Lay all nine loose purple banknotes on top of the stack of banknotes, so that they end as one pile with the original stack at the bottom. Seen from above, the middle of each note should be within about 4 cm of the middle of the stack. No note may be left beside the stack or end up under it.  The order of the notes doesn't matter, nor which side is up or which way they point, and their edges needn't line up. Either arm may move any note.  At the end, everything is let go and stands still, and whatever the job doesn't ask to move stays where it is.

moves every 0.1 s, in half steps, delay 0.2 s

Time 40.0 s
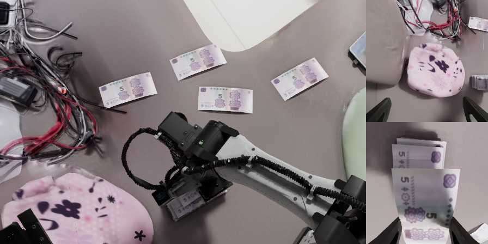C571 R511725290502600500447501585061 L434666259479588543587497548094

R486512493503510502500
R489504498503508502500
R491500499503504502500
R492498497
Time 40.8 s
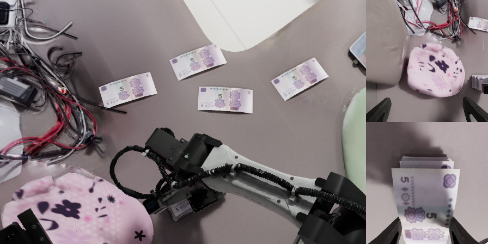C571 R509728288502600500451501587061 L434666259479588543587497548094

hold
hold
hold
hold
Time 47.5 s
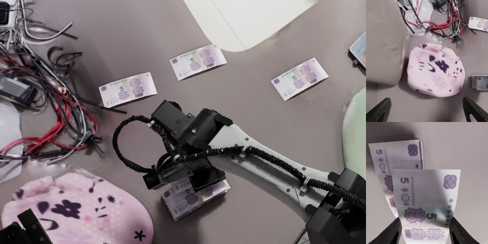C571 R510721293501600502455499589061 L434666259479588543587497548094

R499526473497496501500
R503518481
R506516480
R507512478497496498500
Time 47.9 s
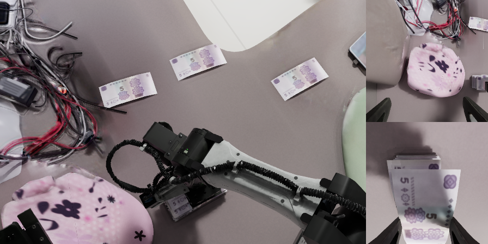C571 R508724290501600502453498588061 L434666259479588543587497548094

R507510478495496497500
R507510478495496497500
R509510479495496497500
R508510481495496497500
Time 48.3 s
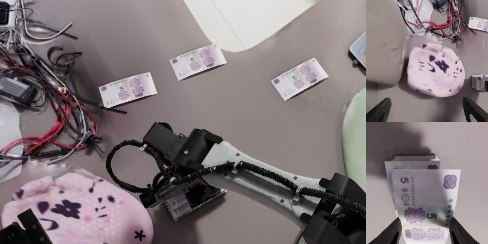C571 R508725290501600503453498588061 L434666259479588543587497548094

R506506487
R501500491
R501500496
R501498496
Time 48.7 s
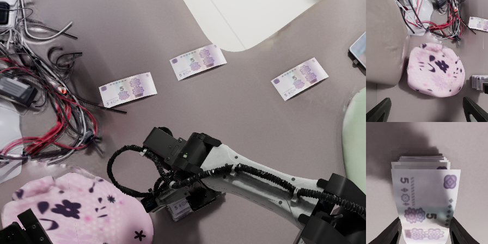C571 R509726288503600501452500588061 L434666259479588543587497548094

hold
hold
hold
hold
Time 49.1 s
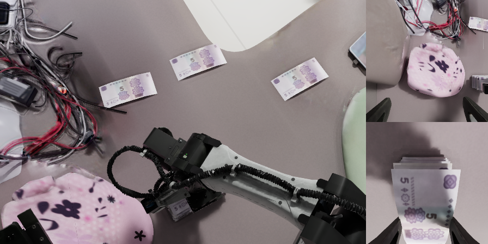C571 R509726288502600501452501588061 L434666259479588543587497548094

R501500498500500500519
R503500499500500500519
R498476506501500503514
R492450512503502507500
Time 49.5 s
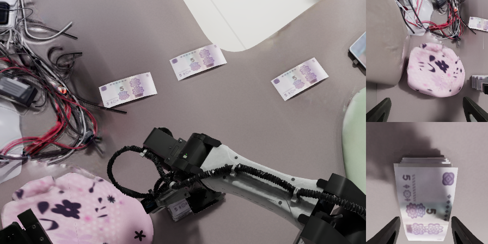C571 R509726288502600500452501588079 L434666259479588543587497548094

R473446544497506515500
R453444574493510522500
R433462614486514532500
R423490634481514533500
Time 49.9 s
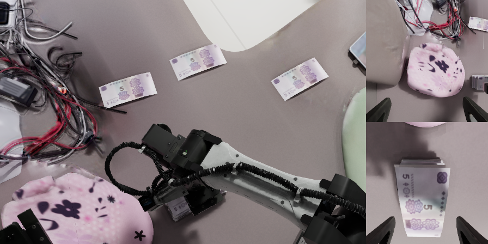C571 R505720292495600500454498589081 L434666259479588543587497548094

R416514641477512538500
R406518644480512544500
R398518649483512551500
R391518656487512556500
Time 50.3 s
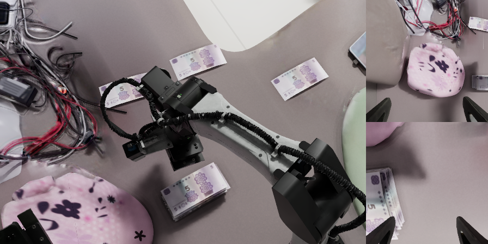C571 R494722314480598491465502594081 L434666259479588543587497548094

R392524654491512557500
R398528649492514555500
R413528627494512549500
R425526613494512544500
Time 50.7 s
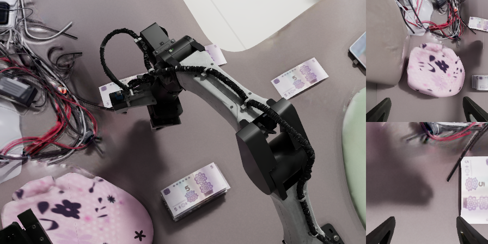C571 R480727336458590487472501596081 L434666259479588543587497548094

R443524585496510535500
R458526566497508527500
R476520544498506518500
R485514533500506514500
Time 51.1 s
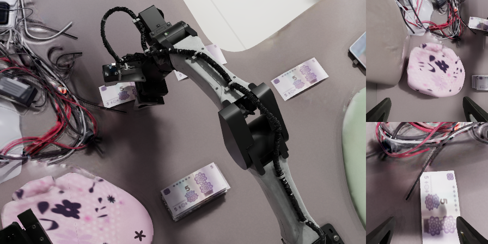C571 R471733348444582486476500597081 L434666259479588543587497548094

R491506528502506511500
R493504529502506511500
R498506525502506508500
R499508523500504507500
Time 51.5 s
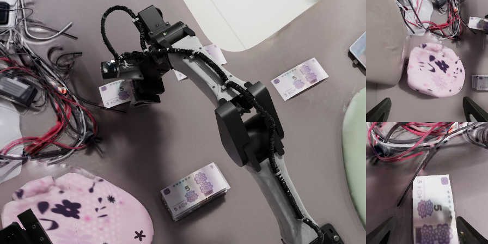C571 R469734350441580486476500597081 L434666259479588543587497548094

R502508523501504506500
R502508523501504506500
R501508520501504506500
R499508516
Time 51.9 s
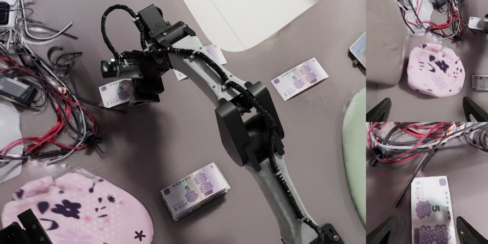C571 R469734351440579487477499597081 L434666259479588543587497549094

R497506508
R495500504
R496496502
R496494502
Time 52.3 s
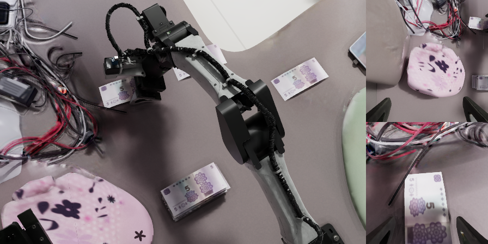C571 R469736352439578487479499598081 L434666259479588543587497549094

R497496501
R498496499
hold
hold
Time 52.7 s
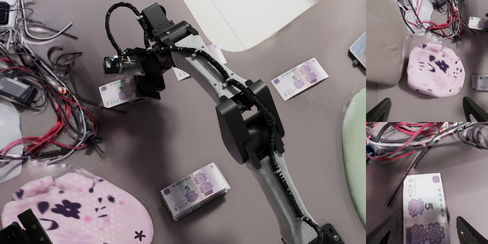C571 R469735353438578488479499598081 L434666259479588543587497549094

R499506497498500499500
R501514496497500498500
R502520494
R502528494495500497500
R503532492493500496500
R504536491492500494500
R504534491493500496495
R504532491493500496495
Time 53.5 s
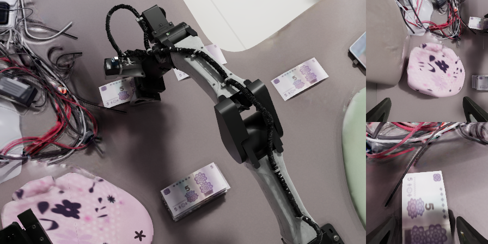C571 R469738353439578486479501598081 L434666259479588543587497549094

R509540487491500492492
R510546485489500491492
R512552482488500489492
R514558478486500488492
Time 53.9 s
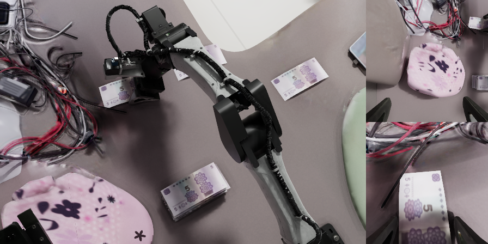C571 R468739353438577487479500598071 L434666259479588543587497549094

R513484484493500493492
R508412491498500496492
R518384476501498496492
R529372460502498497495
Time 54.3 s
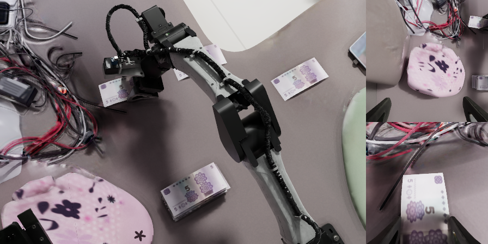C571 R468737353437576486479500598063 L434666259479588543587497549094

R555394417499494494495
R570398391502492494506
R579408377507490497500
R578420379512486501500
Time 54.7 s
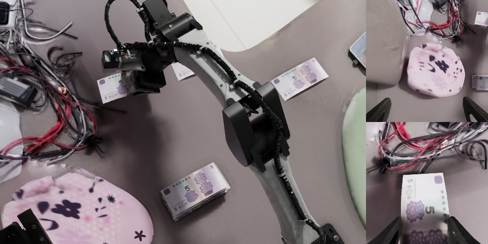C571 R473723345438577484478502598063 L434666259479588543587497549094

R578440376515484503500
R579458375514484504500
R584474366512482503500
R585482362514482504500
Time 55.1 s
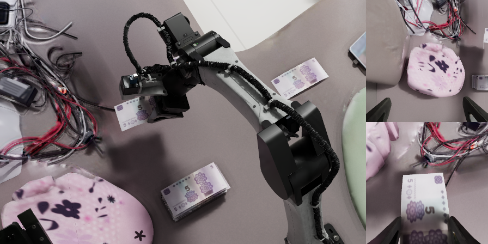C571 R486714325440578481474503596063 L434666259479588543587497549094

R585492362513482506500
R584504364511482505500
R573516380511482505500
R564528396509484504500
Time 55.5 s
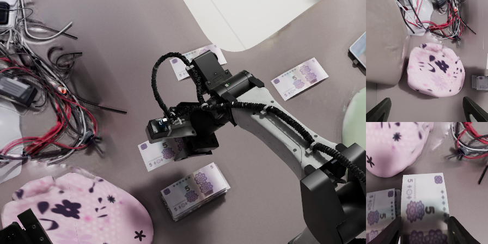C571 R499714303441578479467501595063 L434666259479588543587497549094

R547540423507486504500
R534546446503490502500
R519538467502492501500
R513530480502494501500
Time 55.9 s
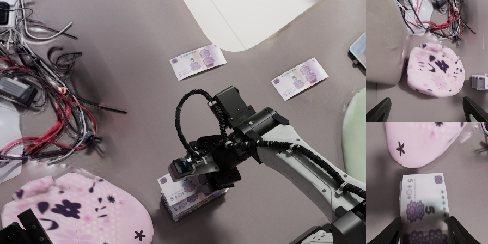C571 R508720290443578476463501593063 L434666259479588543587497549094

R509516487
R510514485
R512512482
R513512480
